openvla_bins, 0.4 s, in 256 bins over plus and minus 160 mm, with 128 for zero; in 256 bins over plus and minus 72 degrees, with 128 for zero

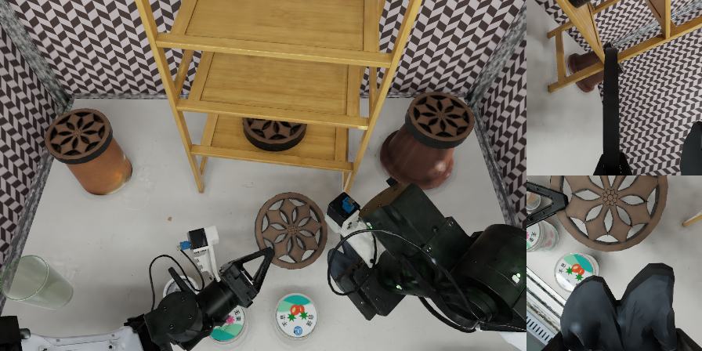R 143 137 567, -25 21 94, 75 -58 33, 73. L 5 137 663, 72 -59 37, 29 -22 -93, 9. Camera 830, -1 -51 -86

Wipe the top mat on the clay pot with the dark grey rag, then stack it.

128 128 128 128 128 128 87 129 128 128 128 128 129 0
